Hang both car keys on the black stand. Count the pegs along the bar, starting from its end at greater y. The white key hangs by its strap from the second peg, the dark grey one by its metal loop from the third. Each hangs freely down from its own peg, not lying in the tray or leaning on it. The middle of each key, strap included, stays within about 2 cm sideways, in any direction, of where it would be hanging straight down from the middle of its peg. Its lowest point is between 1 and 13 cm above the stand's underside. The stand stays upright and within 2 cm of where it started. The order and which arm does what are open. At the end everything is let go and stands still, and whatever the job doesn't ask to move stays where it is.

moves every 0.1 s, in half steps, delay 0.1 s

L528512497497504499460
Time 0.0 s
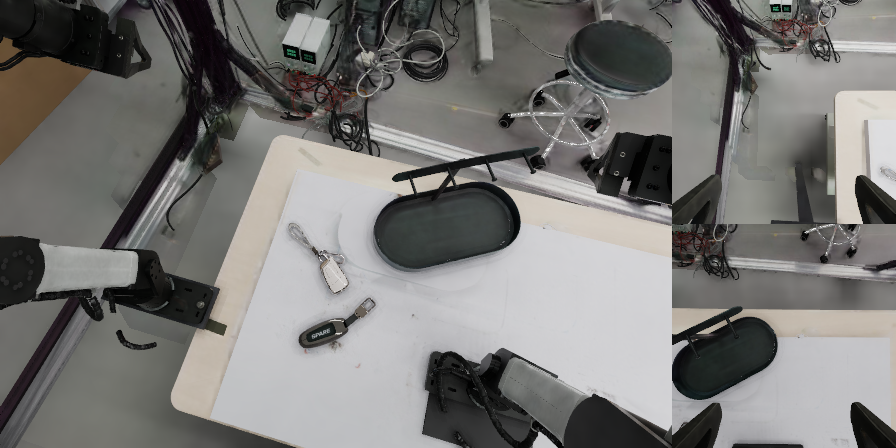C569 R595598303513589543596499473094 L424595352511586550597503474094

L555524494492510498460
L566530493491510496469
L563532480492508498489
L559534471491504501494
L564534459492506502500
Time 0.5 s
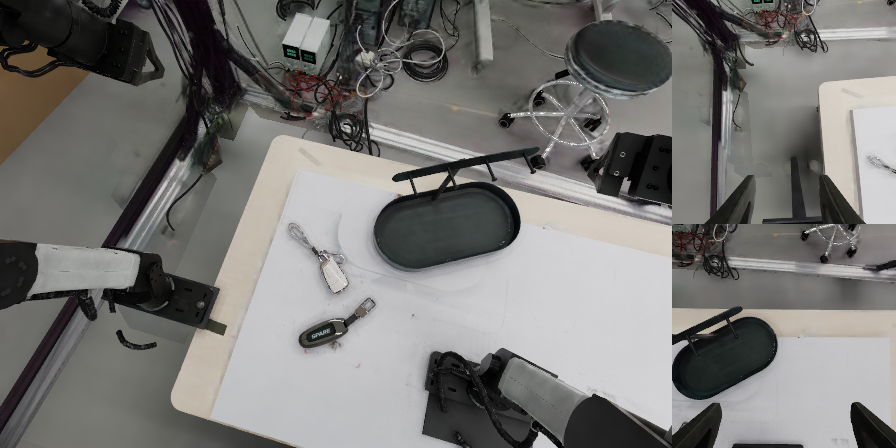C569 R595598303513589543596499473094 L436602349515590541593501464045

L543516467
L533514461503498501500
L531518455501498502500
L543528441499502503500
L531518458
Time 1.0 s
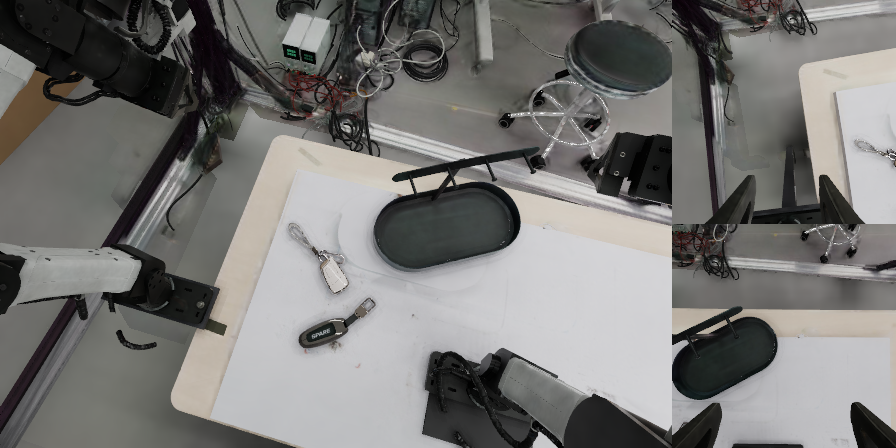C569 R595598303513589543596499473094 L447608339516592536590501457044

L526524458501498502500
L528528457501498502500
L537538442499502503500
L525526461
L525526464501496502500
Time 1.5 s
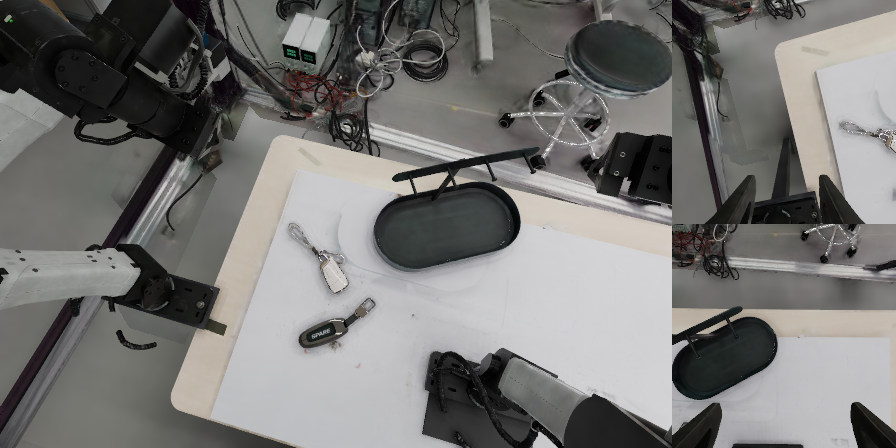C569 R595598303513589543596499473094 L454614329515594531587503451044

L529530463501496502500
L540542450499502503500
L526530463
L529528466500496500500
L535530465502496499500
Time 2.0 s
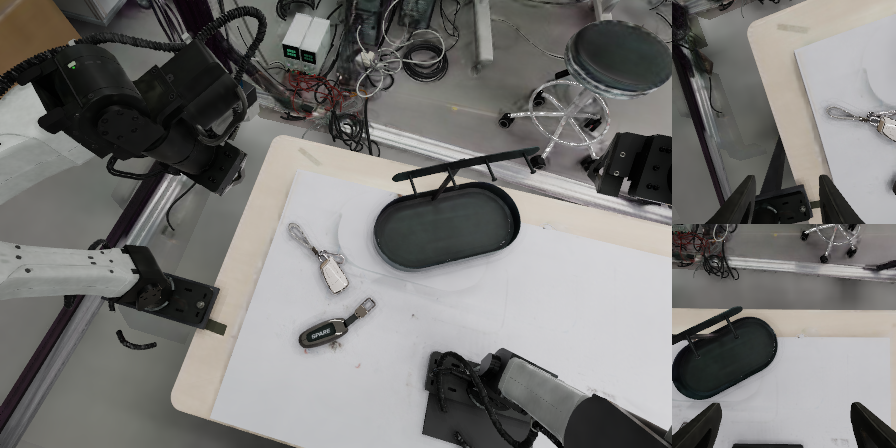C569 R595598303513589543596499473094 L461622320513595528584504446044

L545542451498500501500
L531534467
L535534469498494504500
L542536465498496504500
L552546452496502505500
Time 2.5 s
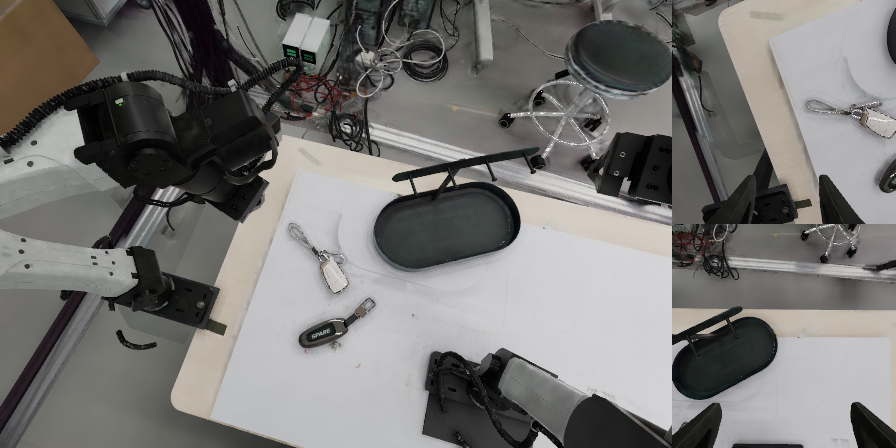C569 R595598303513589543596499473094 L470628310514596525581503442044

L536538464
L536534466498496504500
L542532461495498503500
L551538450494502506500
L540528462
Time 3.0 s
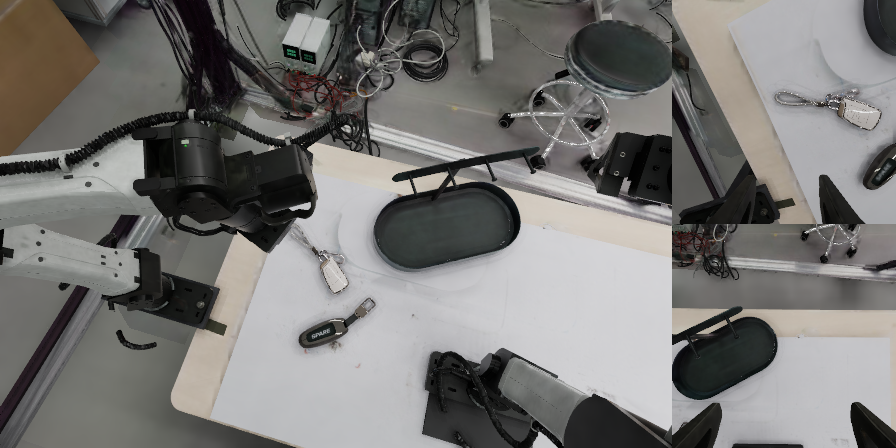C569 R595598303513589543596499473094 L479636301510597520578505438044

L543524460496500500500
L549520454493500500500
L561526442491504501500
L551518453493502500500
L550518451492502498500
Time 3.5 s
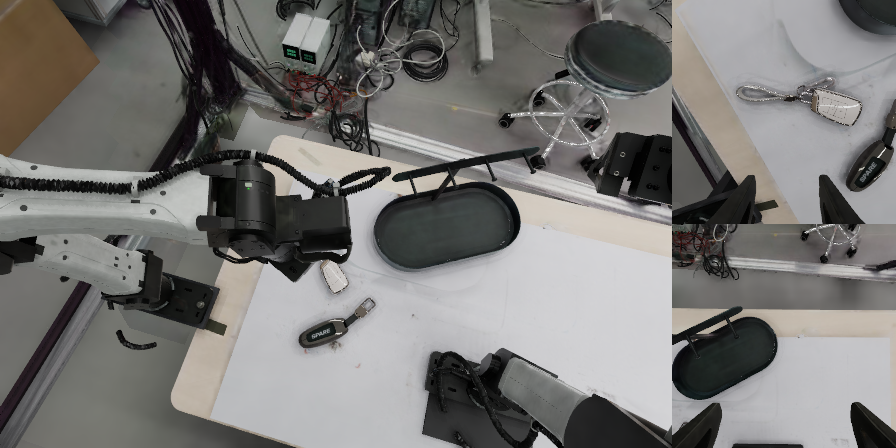C569 R595598303513589543596499473094 L486642293508598518575506434044

L552518447490502499500
L562524436489506502500
L549520449491504501500
L546522449491504501500
L547524446491504501500
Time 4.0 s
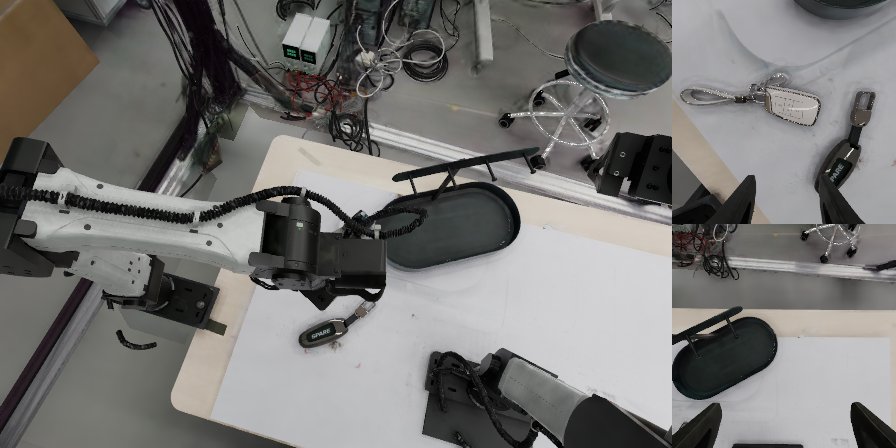C569 R595598303513589543596499473094 L496648284507599514571504430044

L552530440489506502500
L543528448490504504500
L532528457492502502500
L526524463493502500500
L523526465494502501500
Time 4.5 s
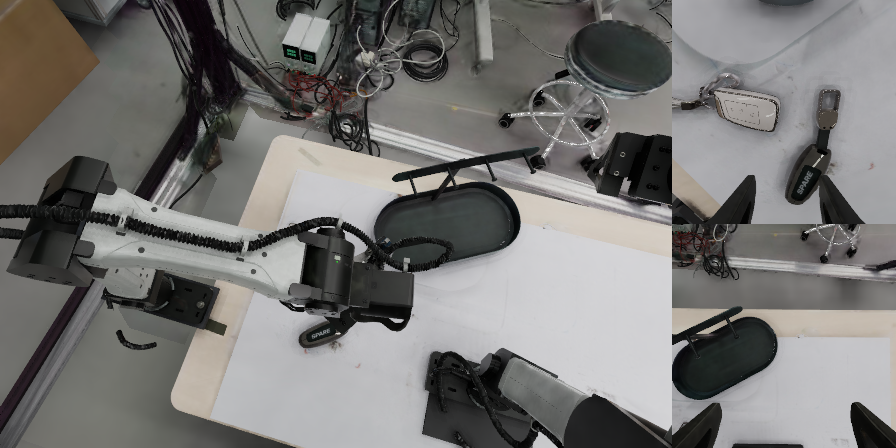C569 R595598303513589543596499473094 L504654275506599510568503427044

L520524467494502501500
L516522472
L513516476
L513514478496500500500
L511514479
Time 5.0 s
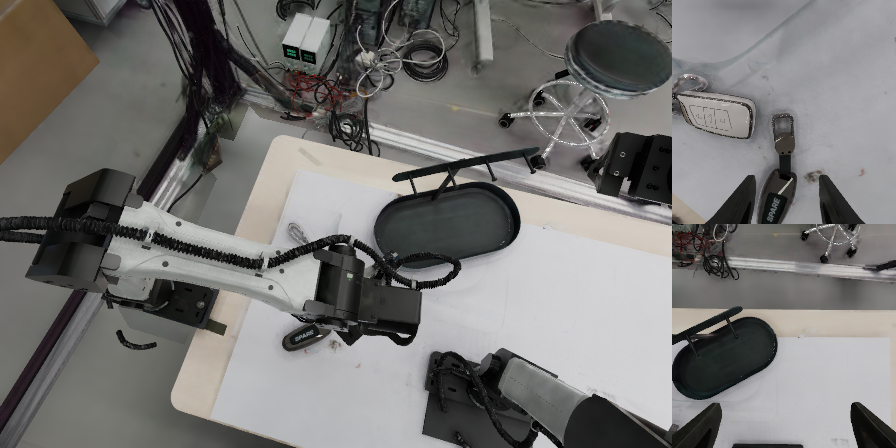C569 R595598303513589543596499473094 L507658272507599508566502425044

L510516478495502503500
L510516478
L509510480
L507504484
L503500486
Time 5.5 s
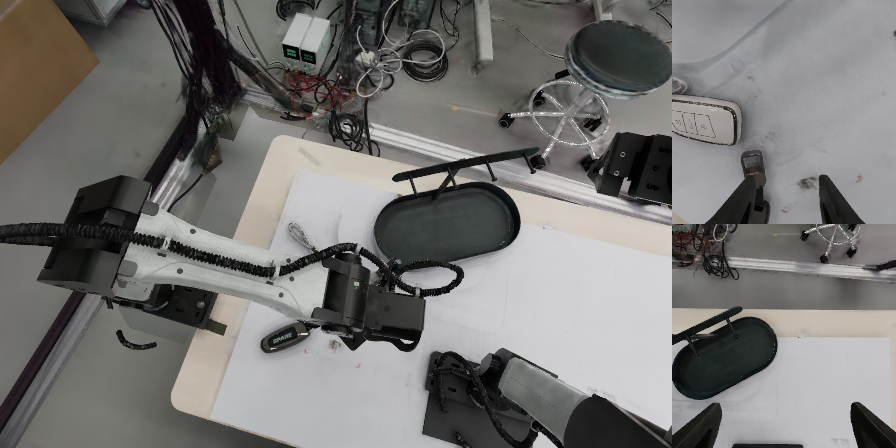C569 R595598303513589543596499473094 L508661270506600507566501425044

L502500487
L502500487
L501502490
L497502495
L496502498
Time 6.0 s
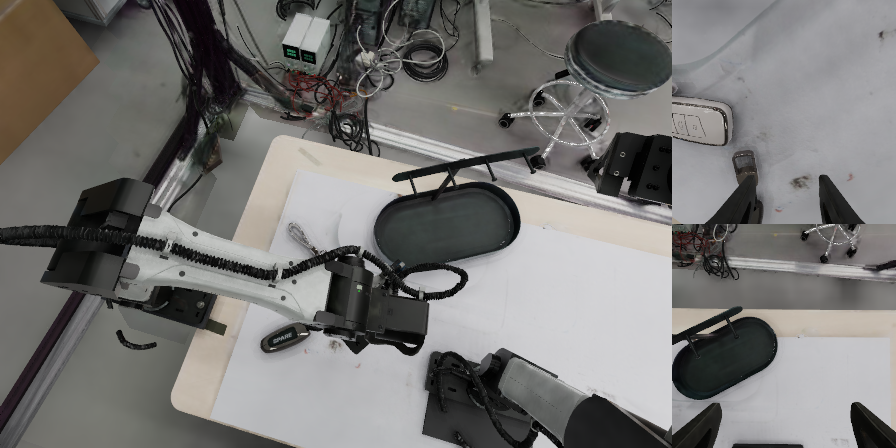C569 R595598303513589543596499473094 L509661268507600506565500424044

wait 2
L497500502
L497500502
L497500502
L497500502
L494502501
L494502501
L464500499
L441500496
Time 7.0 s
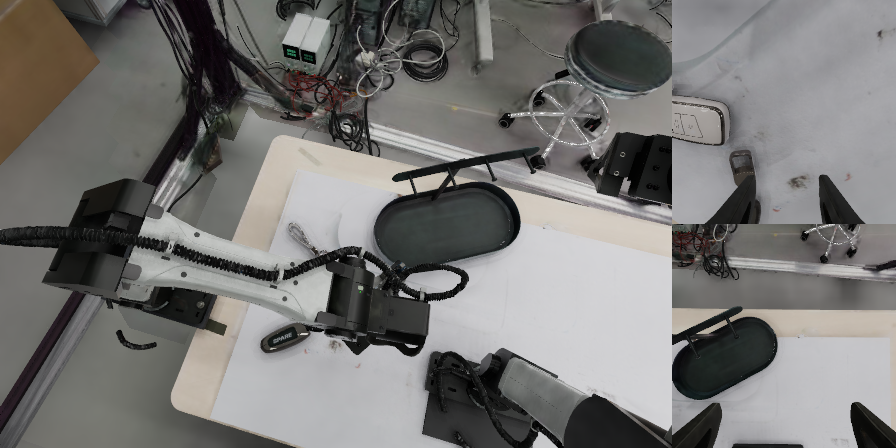C569 R595598303513589543596499473094 L509661268507600506566500425044

L427498495
L439484495
L457478496498498489500
L465484496498496489500
L470490497499496491500
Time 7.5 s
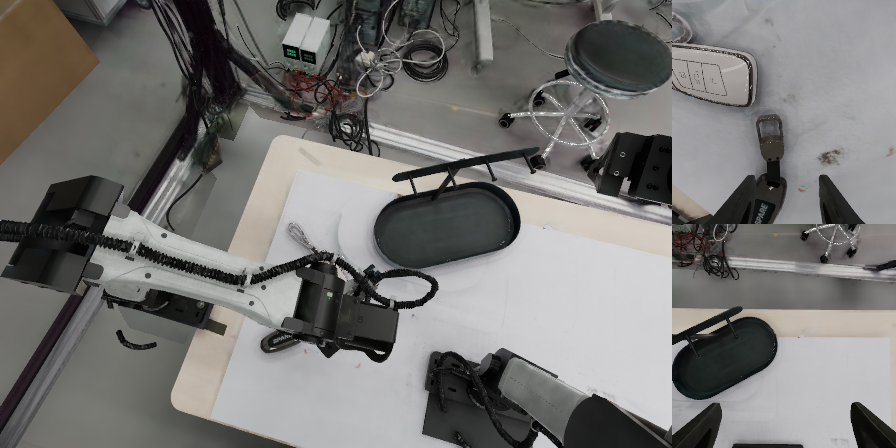C569 R595598303513589543596499473094 L497662267502600507565504424044

L477492497499498491500
L485490498498498489500
L487490498498498489500
L487490498498498489500
L486492499498498489500
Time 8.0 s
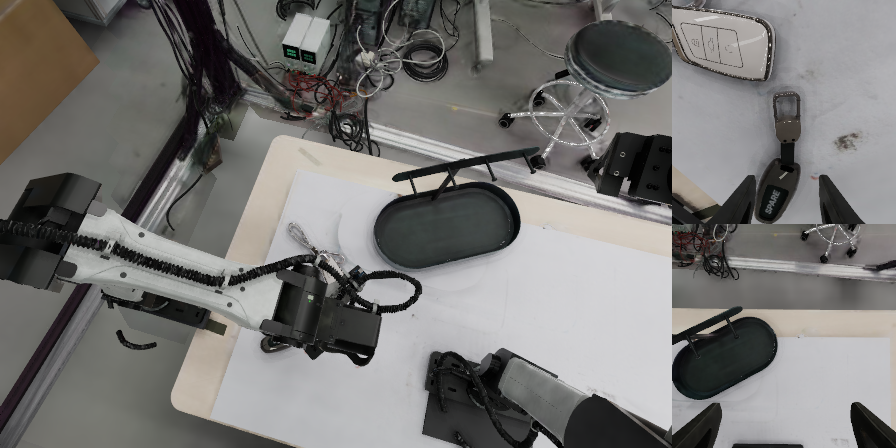C569 R595598303513589543596499473094 L492662267501600507566504425044

L490492499498498489500
L495492499498500489500
L502492499498500489500
L502492499498500489500
L503492501498500489500
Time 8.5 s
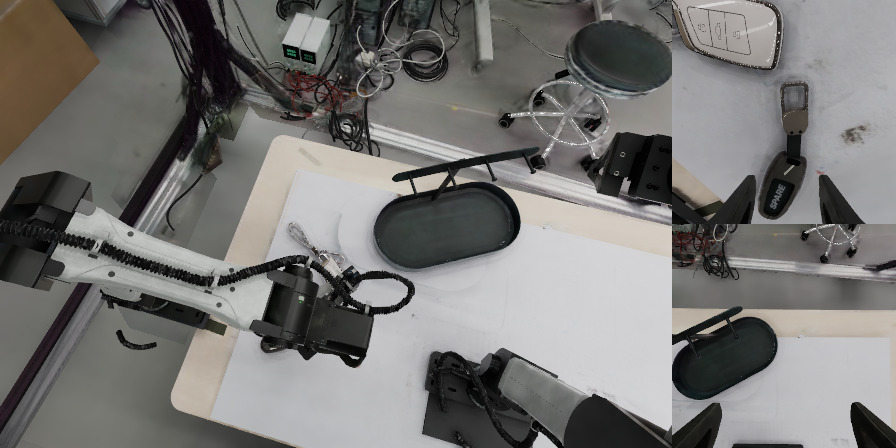C569 R595598303513589543596499473094 L490661267501600507566504425044

L503492501498500489500
L504492500499500491500
L504496500499500494500
hold
hold
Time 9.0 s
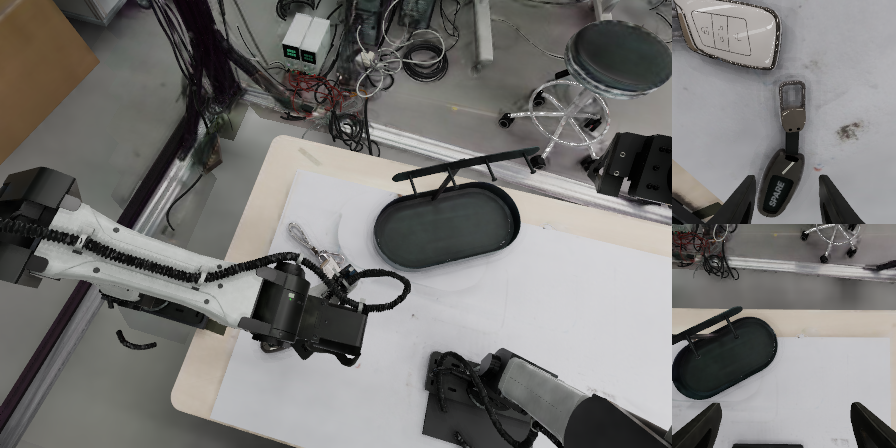C569 R595598303513589543596499473094 L490661267506600506566501425044

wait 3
L525504510501498497500
L544510518
L546510518500498496500
L549524519500496496500
L544532518501496497500
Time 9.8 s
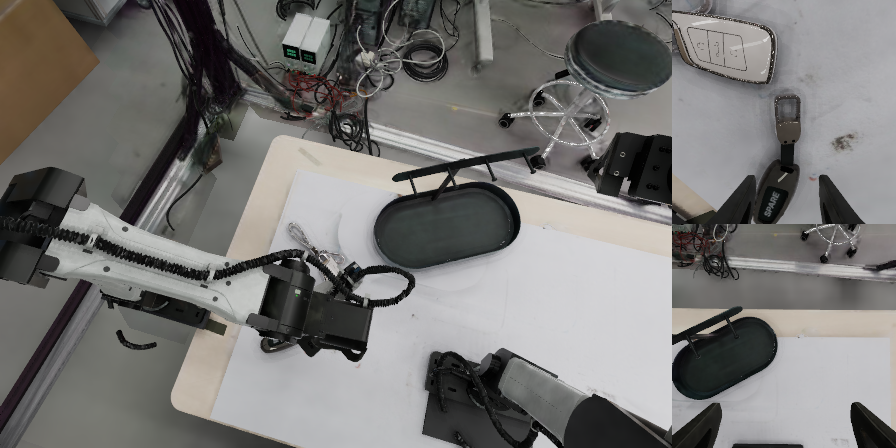C569 R595598303513589543596499473094 L493661268507600505567499426044

L537532515501496497500
L529534513
L522530510
L513534511
L505536511501500506500
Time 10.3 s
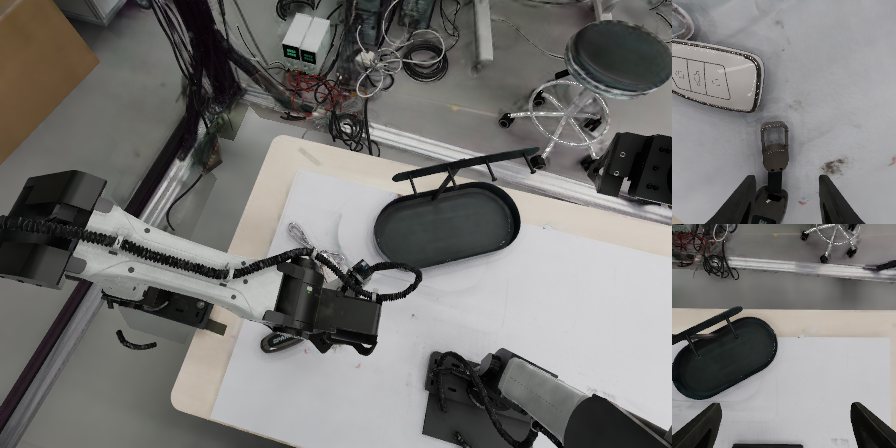C569 R595598303513589543596499473094 L497665268511599505569496427044

L498536513504500510500
L494536513502500511500
L492536514502500511500
L489534513502500511500
L491530512502500511500
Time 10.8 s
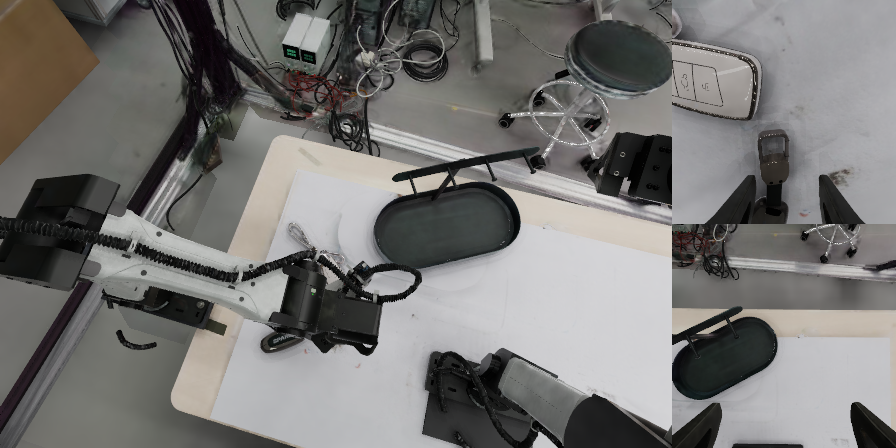C569 R595598303513589543596499473094 L497668269509599505569497428044

L493526511504500510500
L495524510502500508500
L495524510502500508500
L495524510502500508500
L496522512502500508500
L495518510502500508500
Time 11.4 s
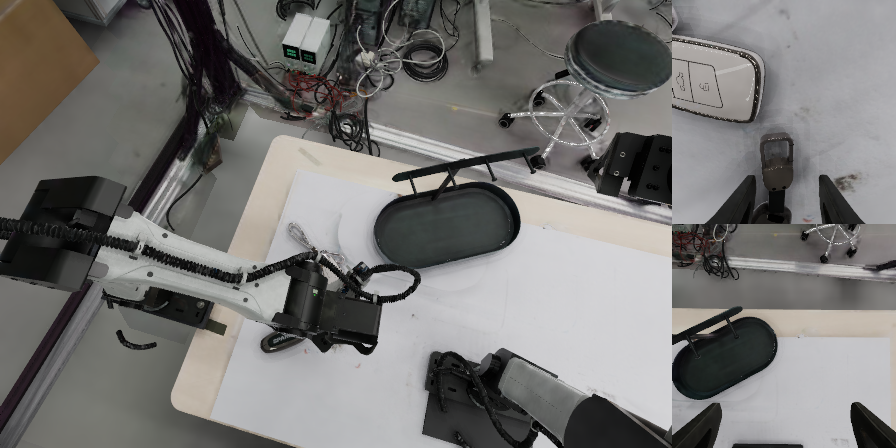C569 R595598303513589543596499473094 L496670269507600506569499428044

L498510508
L500502504
hold
hold
hold
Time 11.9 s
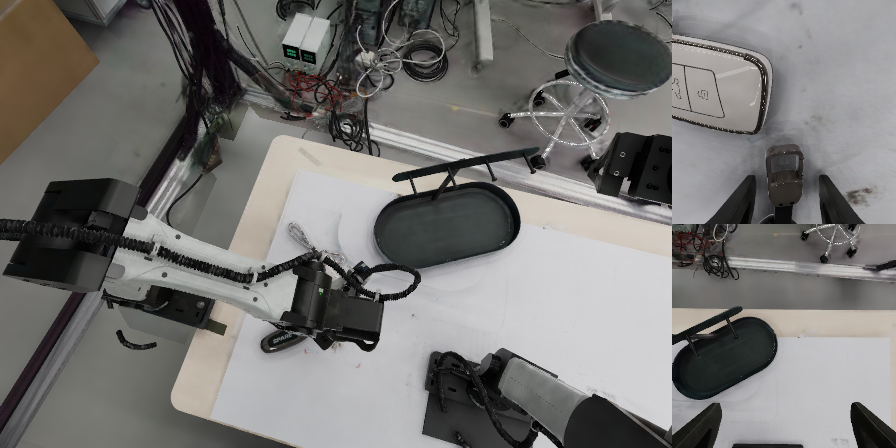C569 R595598303513589543596499473094 L496671270505600506569501428044

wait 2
L504498500
L504498500
L504498500
L504498500
L504498500501500497460
L504498500501500497460
L503498501499500498478
L502498499499500498480
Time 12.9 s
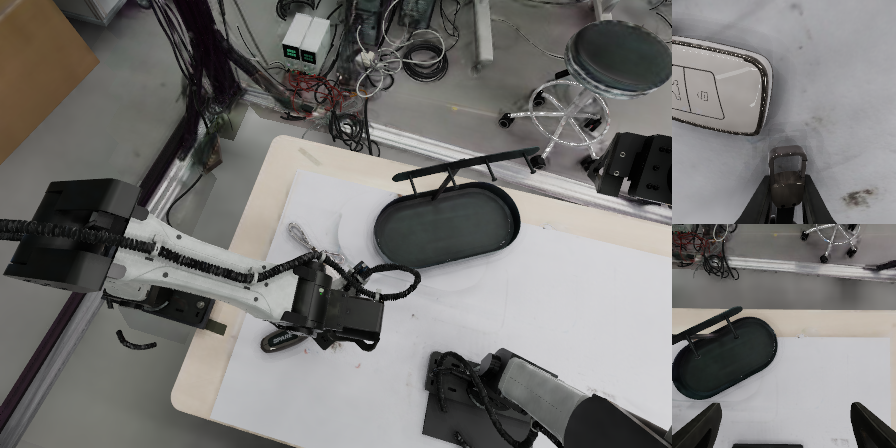C569 R595598303513589543596499473094 L496671270505600506569501428021

L502498499500500500480
L500498500500500500480
L503476501
L507454500501500497490
L537432508512500488490
L557418517521498485490
L568416524531496478490
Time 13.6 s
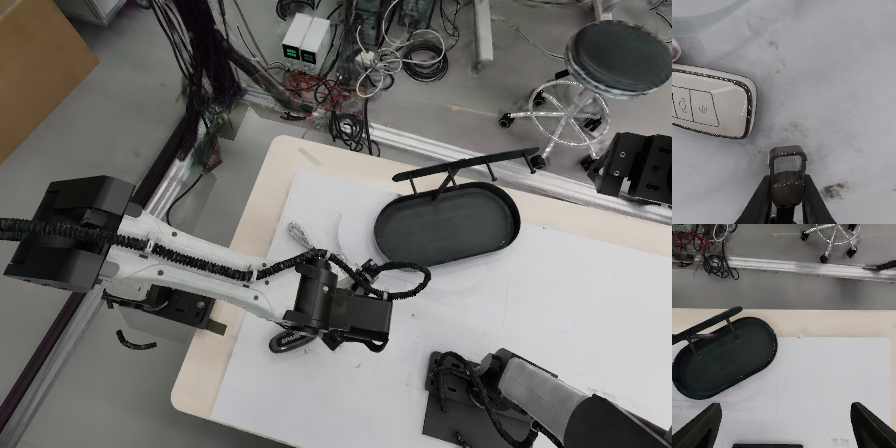C569 R595598303513589543596499473094 L502666270511599508569498428021

L570424530539492479490
L554442535543486483490
L545450536544484485490
L538448540546482484490
L537442545546480479490
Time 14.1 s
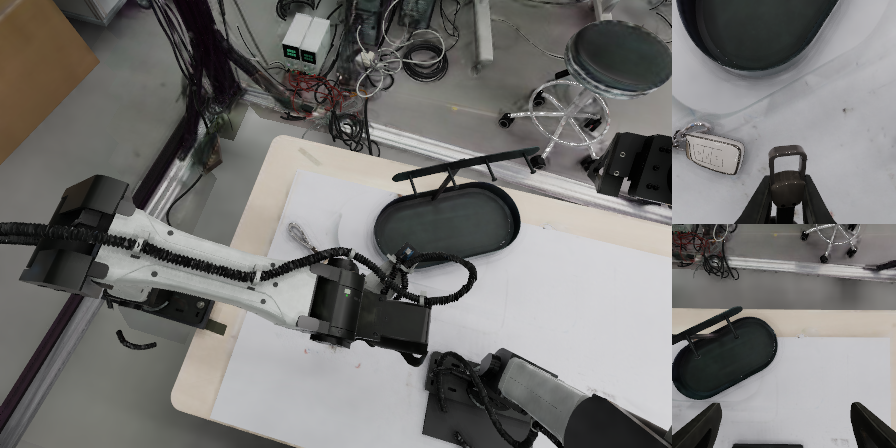C569 R595598303513589543596499473094 L519651276528591529573500431021

L536442548546480476490
L535442549546480476490
L539442549547482474490
L544440546549484473490
L553438545548486468490
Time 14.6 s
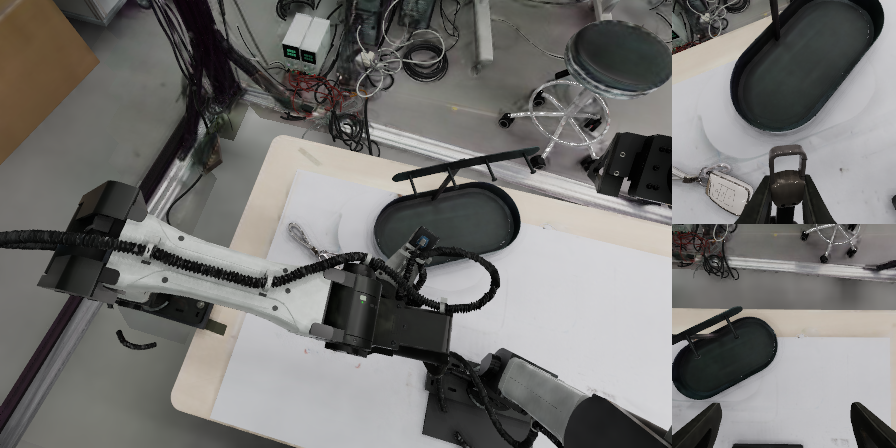C569 R595598303513589543596499473094 L527641287535574557581507441021

L567436544548488464490
L577436542549490461490
L584436542549492461490
L568444531537494468490
L572444533535492469490
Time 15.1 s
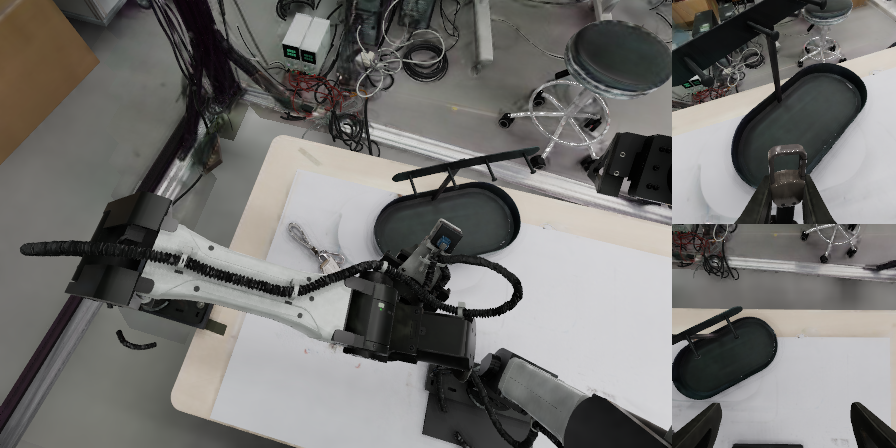C569 R595598303513589543596499473094 L538635292543553574584507446021

L579442536534490467490
L575446534532490469490
L576452533532490469490
L580450531534488467490
L575448527530490468490
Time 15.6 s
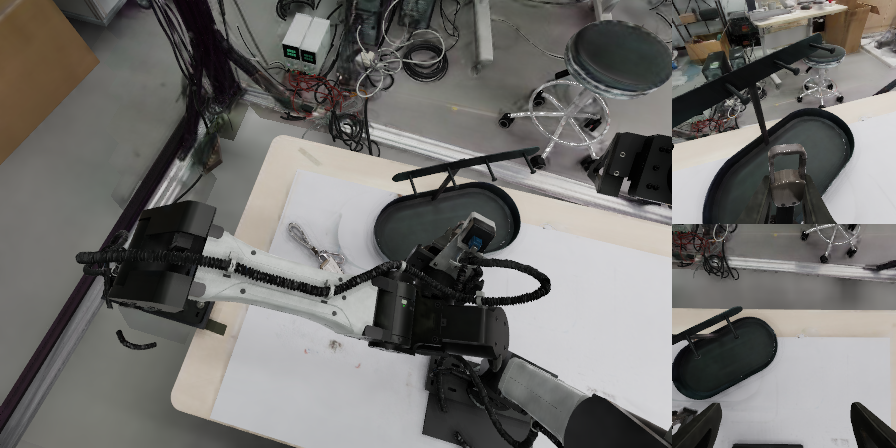C569 R595598303513589543596499473094 L553630299546530583586505450021

L574450530530486465490
L569450533529484463490
L553452526522486468490
L541462529520484467490
L533462527517484466490
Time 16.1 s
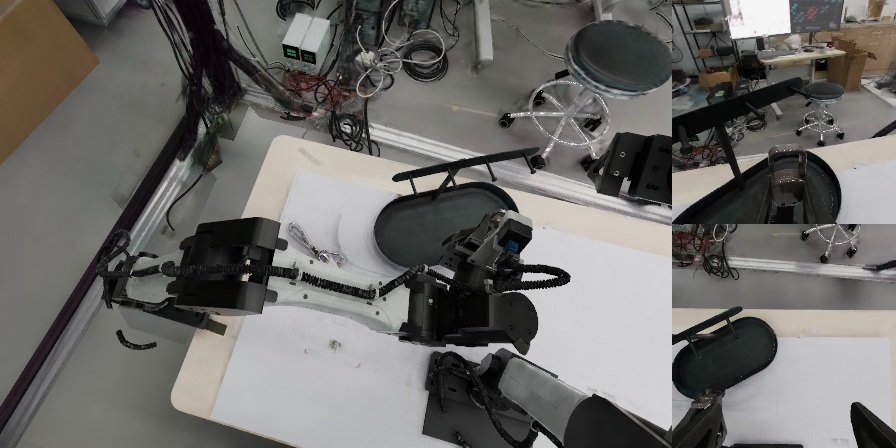C569 R595598303513589543596499473094 L566628304543510589590502456021

L528466523515486467490
L515480524511488472490
L504486521507490477490
L501486521505492478490
L502486518504494479490
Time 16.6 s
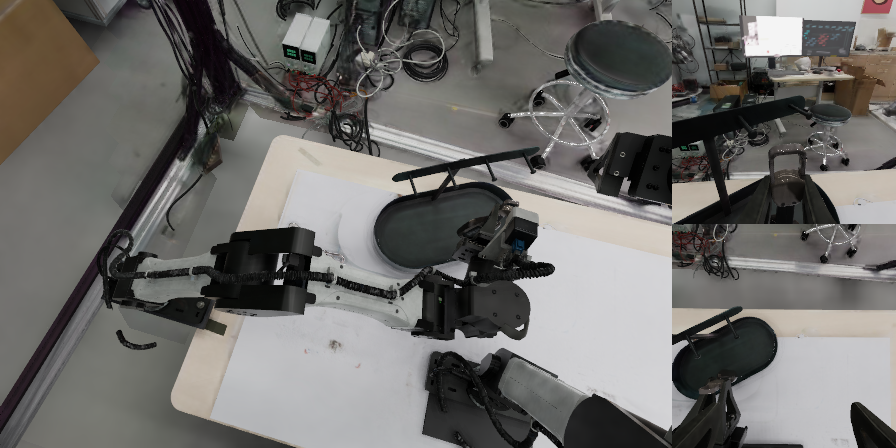C569 R595598303513589543596499473094 L569628309537499593593495463021

L502492515505496481490
L504496514503496482490
L503500512504498484490
L503498512503498486490
L502494508502500487490
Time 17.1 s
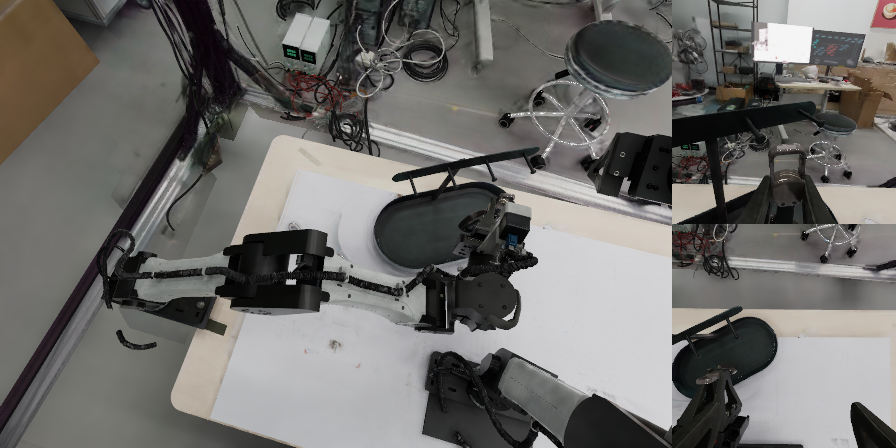C569 R595598303513589543596499473094 L569630312532495595594490468021

L504490502503502489490
L504488500501502490490
L505490497502504492490
L505494497500504493490
L507496496501504495490
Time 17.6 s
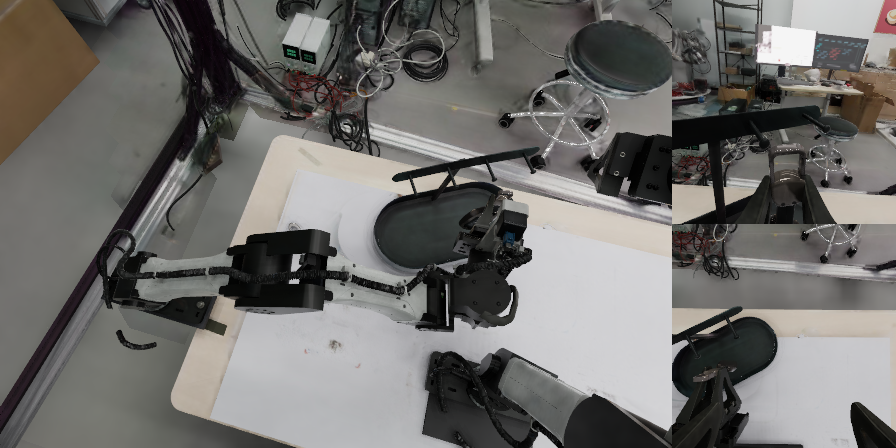C569 R595598303513589543596499473094 L569628312530494595594488469021

L508498498501504495490
L508498498
L505498497
L505496497
L505496497
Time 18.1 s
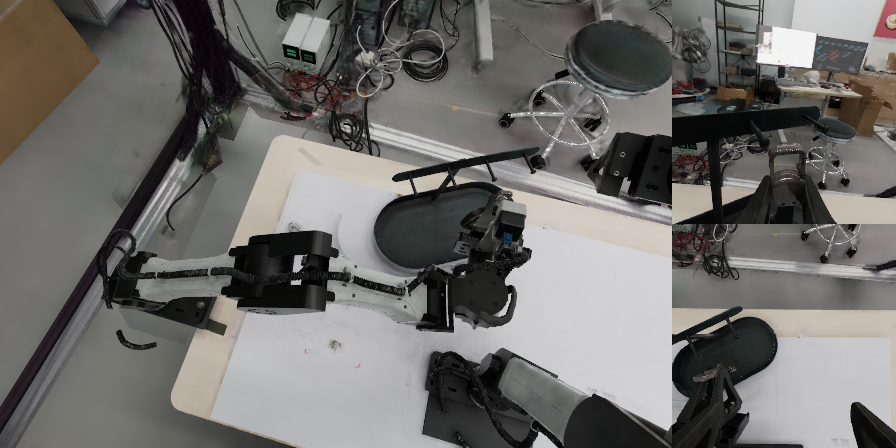C569 R595598303513589543596499473094 L569629312530493595594485469021

L505498497
L503498498
hold
hold
hold
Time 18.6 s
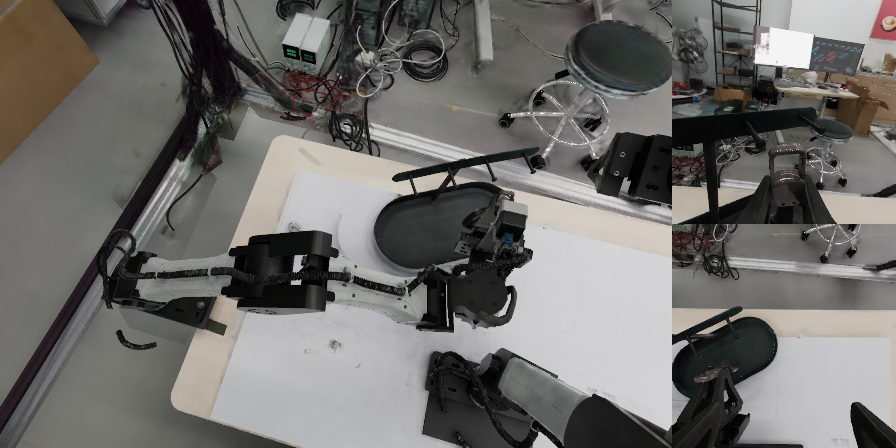C569 R595598303513589543596499473094 L569628312532492594593485467021

hold
L499500505
L497500511499502498490
L495502515
L492504521
L489508523
L487504524
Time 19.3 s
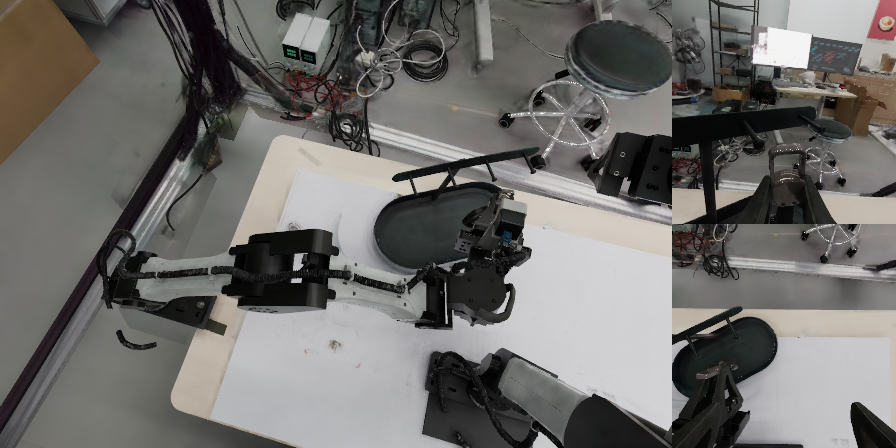C569 R595598303513589543596499473094 L570630314533492594593486466021

L487498522
L488494519
L487488517
L487486517498500497490
L489482516
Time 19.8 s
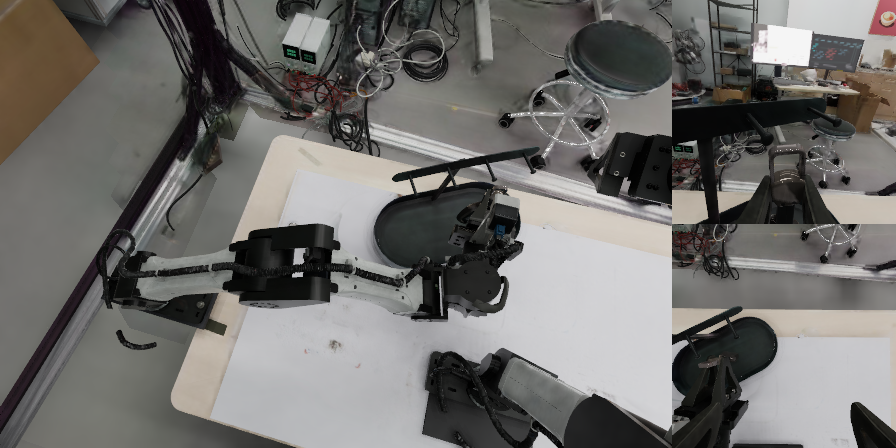C569 R595598303513589543596499473094 L569633317533493594593488466021

L489478516
L489474516
L489474516
L488474512
L487472510
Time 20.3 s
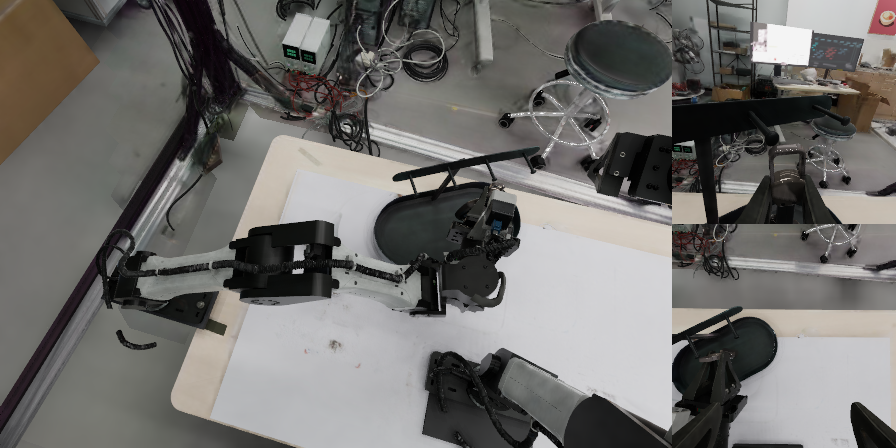C569 R595598303513589543596499473094 L569634318534493594593488466021

L487472510
L487472510
L487470510
L487470510
L487472510
